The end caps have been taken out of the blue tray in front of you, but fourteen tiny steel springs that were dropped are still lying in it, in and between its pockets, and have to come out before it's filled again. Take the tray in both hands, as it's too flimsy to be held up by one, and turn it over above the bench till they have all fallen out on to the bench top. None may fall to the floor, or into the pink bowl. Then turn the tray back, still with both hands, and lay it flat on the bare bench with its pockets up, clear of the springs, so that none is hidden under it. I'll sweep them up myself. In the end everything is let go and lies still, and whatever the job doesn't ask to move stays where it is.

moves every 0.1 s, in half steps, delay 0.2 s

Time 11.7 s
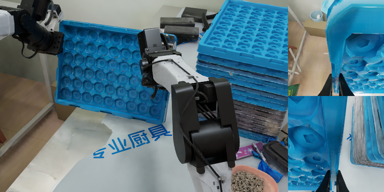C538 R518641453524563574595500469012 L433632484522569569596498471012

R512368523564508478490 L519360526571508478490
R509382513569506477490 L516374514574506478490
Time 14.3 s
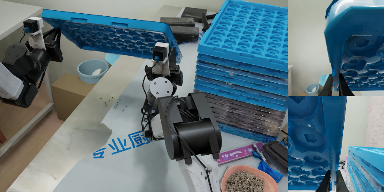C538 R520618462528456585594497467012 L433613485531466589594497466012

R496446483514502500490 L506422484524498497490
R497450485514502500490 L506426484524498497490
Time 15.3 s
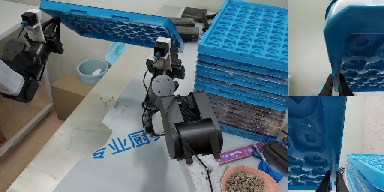C538 R521610459529448581594500466012 L434603483530456585594500466012

R492508505 L498504501
R493510504 L498506501
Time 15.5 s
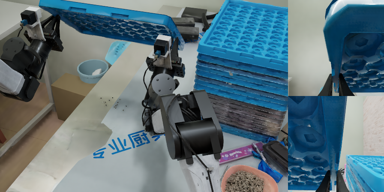C538 R521609459529448580594500466012 L434602483530455584594500466012

R493510504 L498506501
R495512503 L500506500
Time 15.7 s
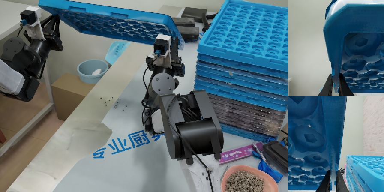C538 R521609459529448580594500466012 L434602483530455584594500467012

R495512503 L500506500
R495512503 L500506500
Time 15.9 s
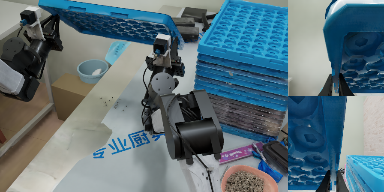C538 R521609459529448581594500466012 L434602483529455584594500467012

R497510502 L501506502
R497510502 L501506502
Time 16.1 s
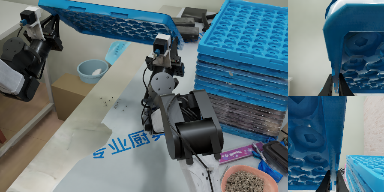C538 R521609459529449581594500466012 L434602483529455584595500467012

R497510502 L503506501
R497512499 L502508499496502500490
R498514497493500500490 L502510496494502502490
R496514491488500503490 L502508492486502504490
R497510485482500505490 L503502486480502506490
R497502476472500508490 L503494479472502508490
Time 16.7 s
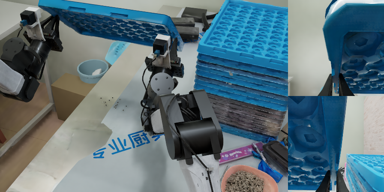C538 R521611459530451582594500466012 L433603483529457586595499467012

R499502472466500510490 L504494476465502513490
R498514468457498514490 L505504475457502514490
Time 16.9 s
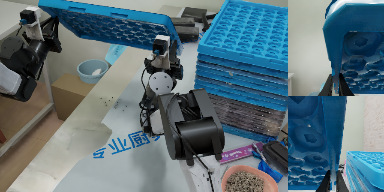C538 R520610457531456585594500466012 L433602481530462588594500467012

R498528471450498515490 L506518477449502516490
R498550468444498517490 L506540477441502519490
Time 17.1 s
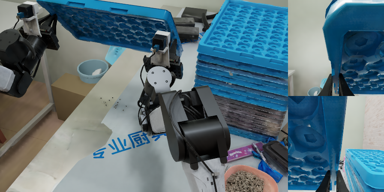C538 R520607453532464588594500466012 L433598478531470590594500467012

R497562469443498518490 L505554475438500521490
R500574462441500519490 L509566473436502522490
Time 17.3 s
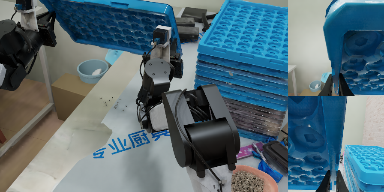C538 R519606449533476591594500466012 L433597476532481593594500467012

R501574457441500519490 L509566470436502522490
R501578450441500519490 L511572465435502521490
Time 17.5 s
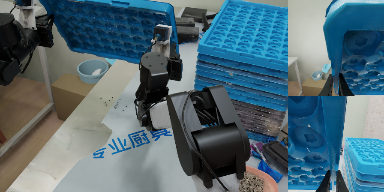C538 R519609446534490594594500466012 L433600473532495594595500468012

R499580446441500519490 L509576459436502519490
R498582442443500518490 L507580455438500521490
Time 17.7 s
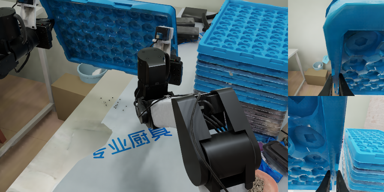C538 R519613442534505594594500466012 L433603471533510594594500467012

R497584440444500520490 L505580452438500521490
R496578438444498520490 L503576448438500521490
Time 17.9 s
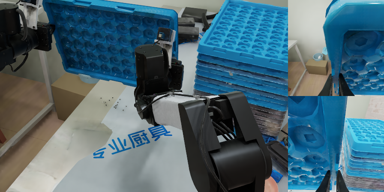C538 R519617437534519592594500465012 L434607468532524591594500467012

R494572439444498520490 L500572445439498520490
R493564441445498519490 L496570443441498519490
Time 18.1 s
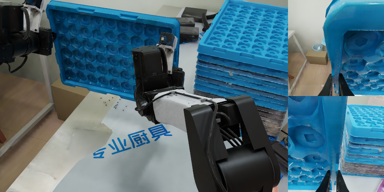C538 R519623431534534588593500464012 L435612464531539587594501466012

R494562439445498519490 L499570443441498516490
R498564437445498519490 L502572444441498516490
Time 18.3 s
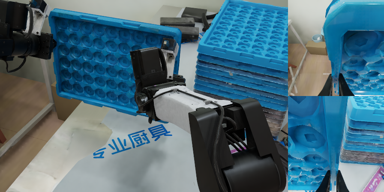C538 R518627426531547583594500465012 L434616460528552581594501466012

R502564437445500519490 L508576445440498517490
R503562438445500519490 L508574445440498517490
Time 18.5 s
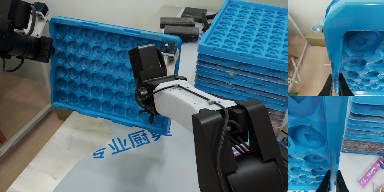C538 R517631421528559576594500465012 L434621456525564573594502467012

R503556441445500519490 L506572446441498516490
R501554447448498519490 L504570447441496516490
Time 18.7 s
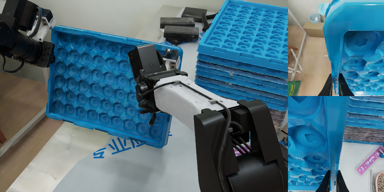C538 R517635415526570566594499465012 L434626452521574563594502466012

R500556452446498520490 L501572450441496516490
R499562458447498522490 L499576451440494517490
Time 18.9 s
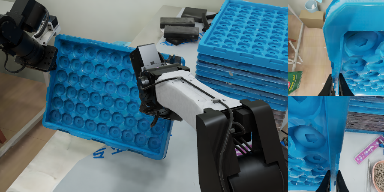C538 R517637409523579557593498464012 L435630448519583553594502465012

R498562461446498523490 L497576452440494517490
R498562463447498522490 L497574454441492519490
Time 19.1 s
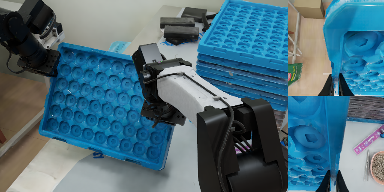C538 R517641405519587545593498464012 L436634445515590541593501464012

R499560465447498522490 L497574454443492518490
R500566471447498522490 L496580457443492518490
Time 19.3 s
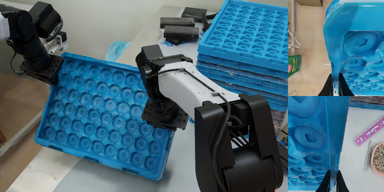C538 R517645401515593533593498464012 L436640442510595529593501464012

R502574473447498522490 L497588459443492518490
R503580479449498524490 L500592462443490518490
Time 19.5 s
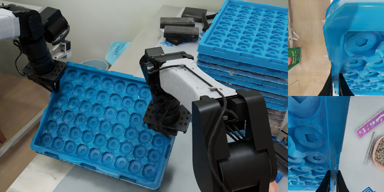C538 R516649398510597520593498464012 L436645439505599516593501463012

R504582483450498522490 L499594465444490520490
R503582491455498522490 L498590468445490519490
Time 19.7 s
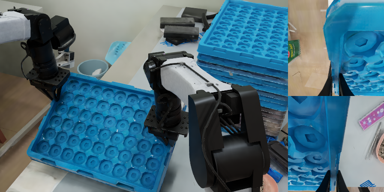C538 R516654395505600507593497464012 L436652437500600503593501463012

R503578493458498520490 L498584471451490517490
R503558498470498517490 L497560473463490512490
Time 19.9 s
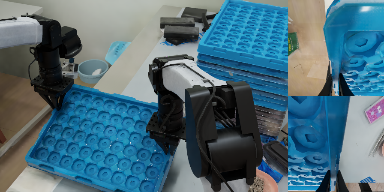C538 R516660393501600494593497464012 L436659436495599491593501463012

R503550501475498513490 L497550476468490509490
R505544504481498512490 L499542479471490507490
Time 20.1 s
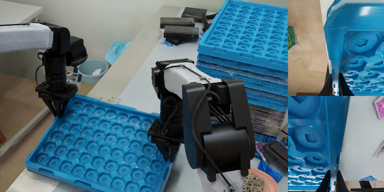C538 R516665392498599485593497464012 L436666435491598483593502463012

R507546507483498511490 L499544484473490506490
R504540507488498510490 L498536482477490505490
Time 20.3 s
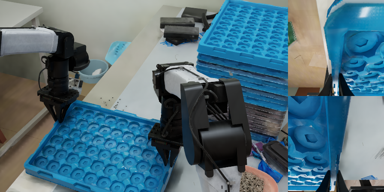C538 R516667392496598481593497464012 L436668435490597479593502463012

R504538507489498509490 L497532481479490504490
R504534509492498510490 L496526483481490503490
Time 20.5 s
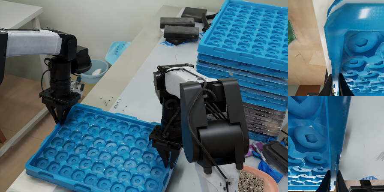C538 R516669392495597477593496464012 L436671435488596476593502463012

R506536510492498510490 L497528485481490503490
R506538510492498510490 L497532485481490503490
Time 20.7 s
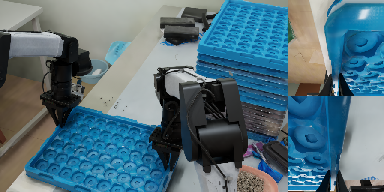C538 R516670392495597476593496464012 L436672435488596475593502463012

R506534510494498509490 L497528485482490502490
R505534511495498508490 L497526485485490503490
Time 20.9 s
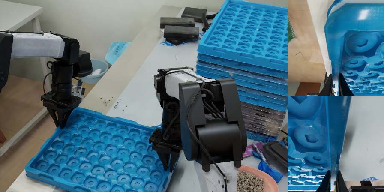C538 R516672391494596474593496464012 L436674434487596473593502462012

R506534513497498507490 L499526487487488501490
R506534513499498506490 L499526487487488501490
